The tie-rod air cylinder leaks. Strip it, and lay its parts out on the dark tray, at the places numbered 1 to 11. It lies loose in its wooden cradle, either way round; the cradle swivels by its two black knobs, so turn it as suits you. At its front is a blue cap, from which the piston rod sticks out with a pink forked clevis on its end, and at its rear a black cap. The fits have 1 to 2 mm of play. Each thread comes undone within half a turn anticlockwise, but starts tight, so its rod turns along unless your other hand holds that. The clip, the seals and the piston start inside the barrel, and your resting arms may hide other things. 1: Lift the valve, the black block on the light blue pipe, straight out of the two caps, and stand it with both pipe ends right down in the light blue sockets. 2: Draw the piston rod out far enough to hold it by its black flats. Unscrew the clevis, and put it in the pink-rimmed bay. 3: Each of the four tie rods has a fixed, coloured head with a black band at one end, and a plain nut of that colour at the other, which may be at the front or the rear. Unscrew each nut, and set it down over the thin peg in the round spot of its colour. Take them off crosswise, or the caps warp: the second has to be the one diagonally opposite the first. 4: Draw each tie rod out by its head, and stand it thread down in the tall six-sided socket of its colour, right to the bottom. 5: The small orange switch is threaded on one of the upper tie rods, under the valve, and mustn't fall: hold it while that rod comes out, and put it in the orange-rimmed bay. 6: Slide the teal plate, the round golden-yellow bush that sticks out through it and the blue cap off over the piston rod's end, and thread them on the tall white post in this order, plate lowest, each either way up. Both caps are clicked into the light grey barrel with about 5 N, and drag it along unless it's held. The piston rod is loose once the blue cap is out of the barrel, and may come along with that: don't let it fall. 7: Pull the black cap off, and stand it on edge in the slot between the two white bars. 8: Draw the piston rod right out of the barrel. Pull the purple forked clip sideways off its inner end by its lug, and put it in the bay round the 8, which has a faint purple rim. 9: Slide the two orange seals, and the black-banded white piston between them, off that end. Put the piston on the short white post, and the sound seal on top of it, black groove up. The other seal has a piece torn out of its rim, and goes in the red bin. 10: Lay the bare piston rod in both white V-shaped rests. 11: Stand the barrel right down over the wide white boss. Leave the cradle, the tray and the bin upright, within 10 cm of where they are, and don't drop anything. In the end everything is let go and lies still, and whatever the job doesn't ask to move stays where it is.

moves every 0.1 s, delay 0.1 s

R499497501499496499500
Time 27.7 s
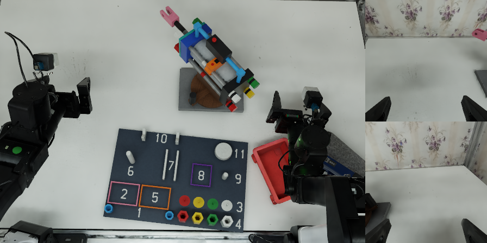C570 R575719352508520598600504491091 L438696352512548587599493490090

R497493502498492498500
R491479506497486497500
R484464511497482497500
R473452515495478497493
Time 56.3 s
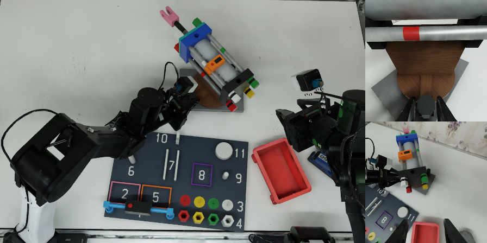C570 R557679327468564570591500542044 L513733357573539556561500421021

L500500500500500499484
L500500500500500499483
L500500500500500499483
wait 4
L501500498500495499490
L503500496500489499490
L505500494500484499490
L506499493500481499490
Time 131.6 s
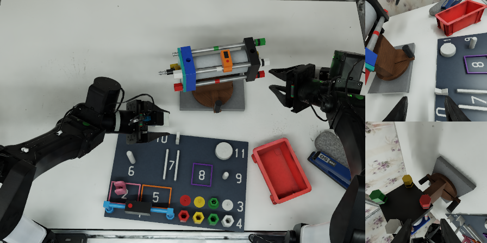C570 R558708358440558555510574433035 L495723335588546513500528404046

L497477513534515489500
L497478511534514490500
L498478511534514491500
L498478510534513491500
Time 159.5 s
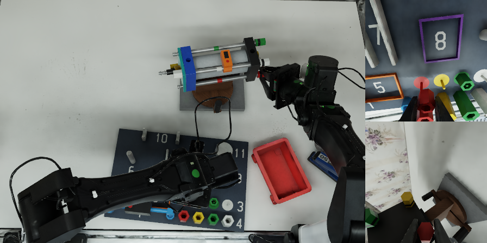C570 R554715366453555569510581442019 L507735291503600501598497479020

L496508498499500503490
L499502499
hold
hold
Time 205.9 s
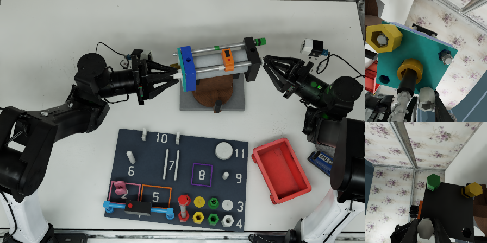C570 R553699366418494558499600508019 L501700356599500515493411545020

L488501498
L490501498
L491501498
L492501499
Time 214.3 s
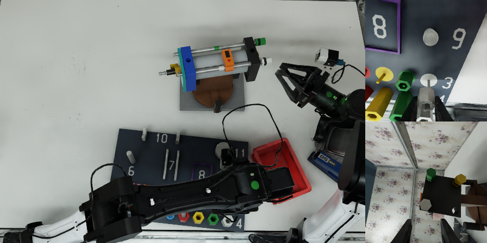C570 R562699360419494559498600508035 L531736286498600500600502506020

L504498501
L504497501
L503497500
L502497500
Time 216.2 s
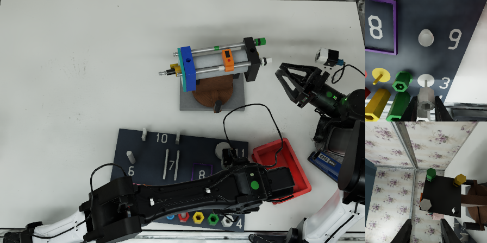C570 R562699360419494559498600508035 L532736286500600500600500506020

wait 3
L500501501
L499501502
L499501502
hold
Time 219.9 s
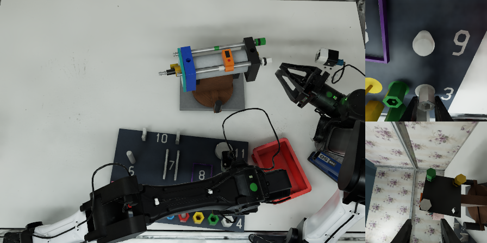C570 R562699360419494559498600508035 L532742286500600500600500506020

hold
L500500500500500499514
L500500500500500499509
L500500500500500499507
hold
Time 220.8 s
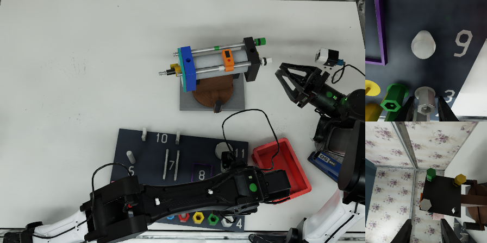C570 R562699360419494559498600508035 L532743286500600500600500505028

L500476500
L501466500
L502459500
L500462502506500500500
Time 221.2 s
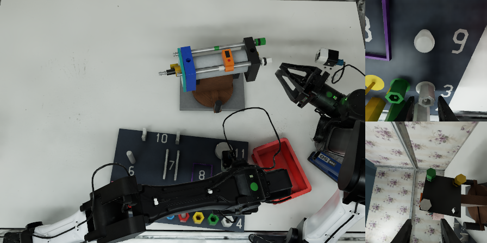C570 R562699360419494559498600508035 L533739286501600500600499505028

L496468503511499502500
L493475514518498504500
L494476524524497504500
L495479538528496503500
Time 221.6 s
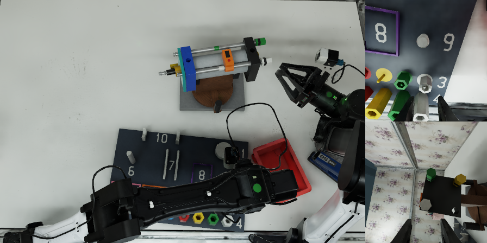C570 R562699360419494559498600508035 L533733287499600508600501505028

L494482549531495503500
L495486540524496502500
L496489544524496501510
L496492549525496501510
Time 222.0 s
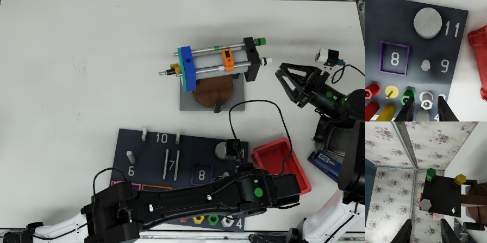C570 R562699360419494559498600508035 L532731296496595531600502506030

L496494545522496501506
L496493549524497502506
L497493551525497503506
L497495544522498503500
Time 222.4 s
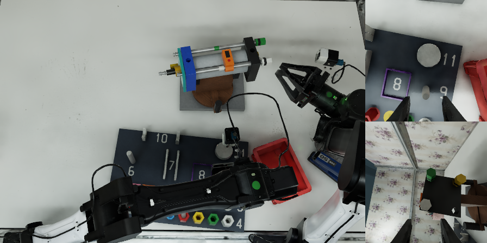C570 R562699360419494559498600508035 L531730308495588548600501510041

L496497548524497504500
L495499551526497505500
L496500542522498505500
L496500542524498505500
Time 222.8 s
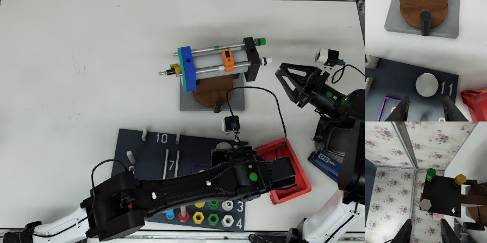C570 R562699360419494559498600508035 L531729320493577564599500512043

L497497540524498505500
L498496536523498504500
L497496535522497504500
L497496531520497504500
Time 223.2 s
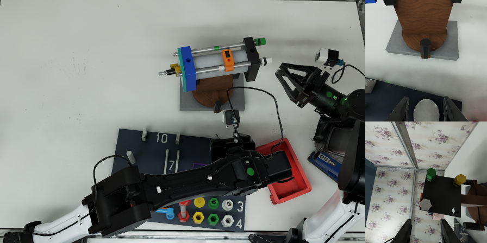C570 R562699360419494559498600508035 L530729329490564576599500513043

L497497528519497504500
L497498524517498503500
L497498519514498503500
L497498517513498502500
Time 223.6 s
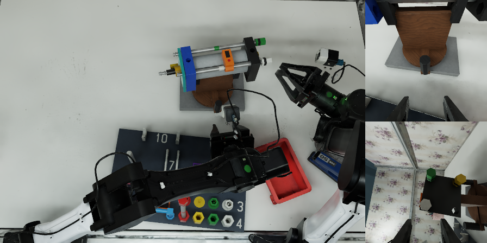C570 R562699360419494559498600508035 L530729336488553584599500514043

L498496517513498502500
L497498516513497502500
L497498516513497502500
L497498514512497502500
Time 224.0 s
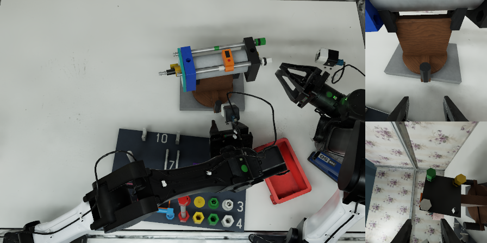C570 R562699360419494559498600508035 L530729339488546588599500514043

L497500511509498502500
L497500508507498502500
L497499506505498502500
L497499506505498502500
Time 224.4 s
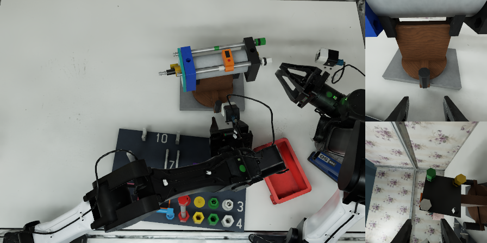C570 R562699360419494559498600508035 L530729340488541590599500514043

L497500505504498502500
L497500505504498501500
L498501503
L499500502
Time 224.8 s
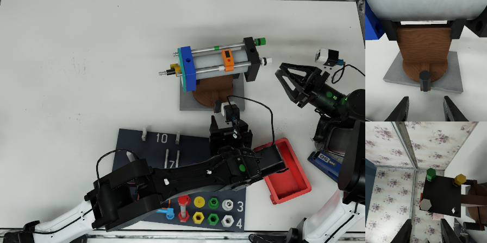C570 R562699360419494559498600508035 L529729342486538592599500515043

hold
hold
hold
hold
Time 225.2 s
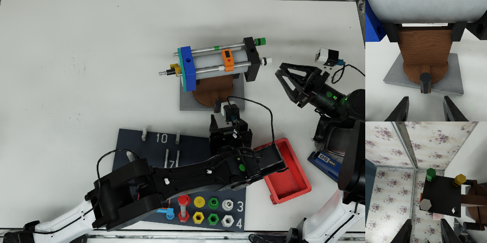C570 R562699360419494559498600508035 L529728342485536592599500516043

L499504502
L498508505
L497509509
L498508512
L499507514
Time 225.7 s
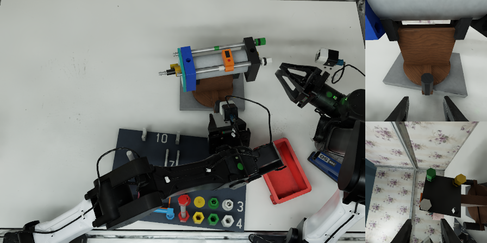C570 R562699360419494559498600508035 L528730344485536592599501516043

L500506513
L501506512
L502506510
L503506508498502499500
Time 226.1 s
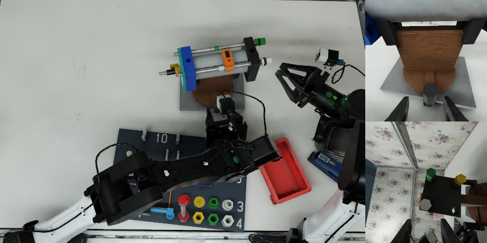C570 R562699360419494559498600508035 L527731348483535592598501517043

L504505507497502499500
L504504507497502498500
L504503508497502498500
L505501507498502497500
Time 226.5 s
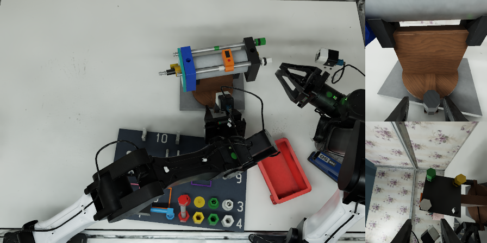C570 R562699360419494559498600508035 L526732351483535592598502518043

L506500504498502497500
L507501501498502497500
L508501500498502497500
L507501500498502497500
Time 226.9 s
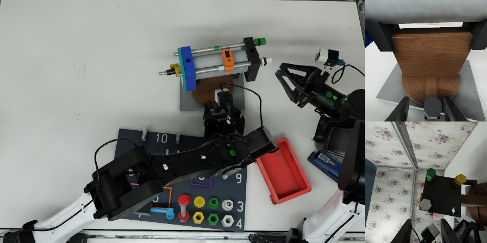C570 R562699360419494559498600508035 L526733352482535592598502518043

L508500500498502497500
L507498500499502497500
L506497500499501498460
L504498500500501499460
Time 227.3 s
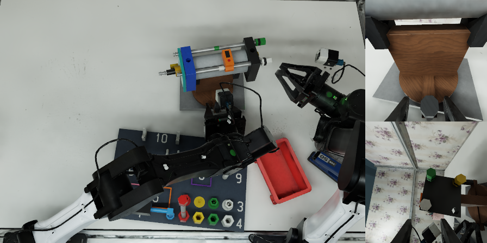C570 R562699360419494559498600508035 L527733352484537591599501517032

L502498499500501499479
L501498499500500500483
L500498499500500500483
L501498499500500500483
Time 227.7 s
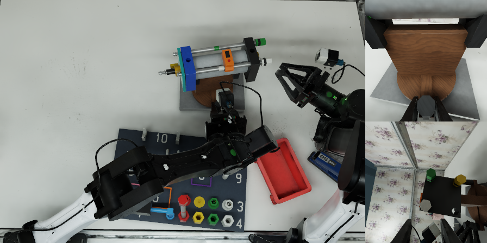C570 R562699360419494559498600508035 L527733352485538591599500516018

L500498500
L500498500
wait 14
L498499499501505500490
L496498499501510500490
L493499499500515500490
L493498499500517500490
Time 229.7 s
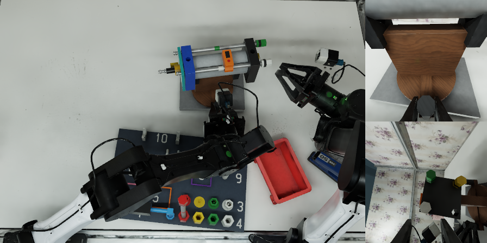C570 R562699360419494559498600508035 L527733352489538592599500511018

L492498500501518500490
L492498500501518500490
L492498501501519500490
L492498501500519500490
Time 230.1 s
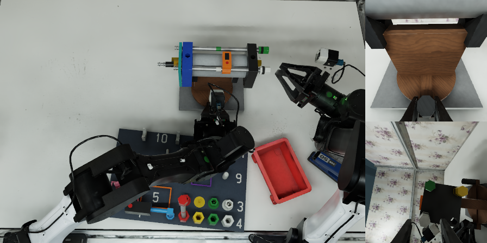C570 R562699360419494559498600508035 L524733352505538592600500495018

L492498502501520500490
L491498502501520500490
L492498503500521500490
L492498503500521500490
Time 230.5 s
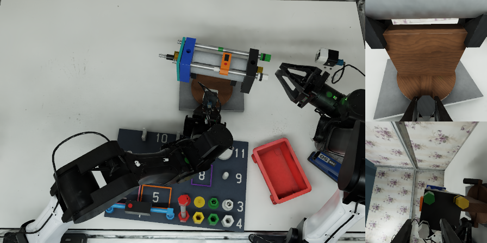C570 R562699360419494559498600508035 L521733352521538590597500477018

L492498503500521500490
L492498504501521500490
L494498503501517500490
L494498503501517500490
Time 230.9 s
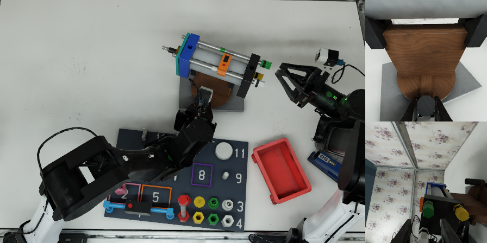C570 R562699360419494559498600508035 L519733353535538585592500462018

L493498504501517500490
L495498503501514500490
L497498501501511500490
L498498500501507499490
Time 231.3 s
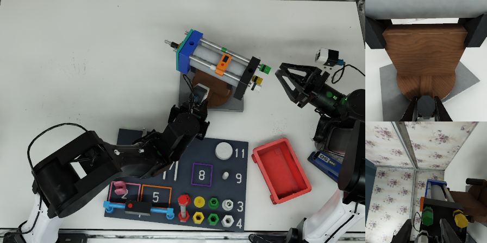C570 R562699360419494559498600508035 L518733354544539581588500452018

L498498499501506499490
L499498499501505499490
L499498499501505499490
L499498499501505499490
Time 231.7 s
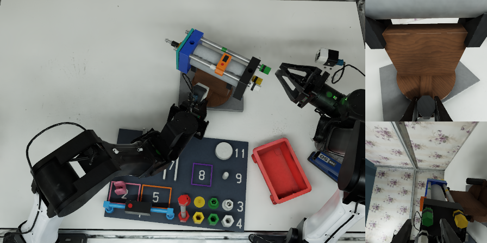C570 R562699360419494559498600508035 L518733354546539580587500451018

L499498499501505499490
L499498499501505499490
L499498499501505499490
R499500499496504500500 L499498499501505499523
R497499497493508501500 L499498499501505499523
R492498489488515501500 L494494490501504499520
R489495483487519501500 L489490481501503499500
R487496476484522502509 L485484474502502498500
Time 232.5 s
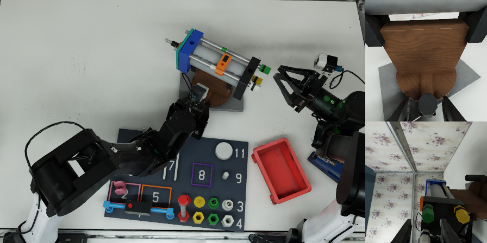C570 R559699357424497564497600501035 L516735354547541578585502448040

R489500474482524502509 L487475474503501496500
R491504472479526503507 L493471479501501497500
R493507471477527503500 L496471485499500498500
R497511475476527504500 L501466496495499500500
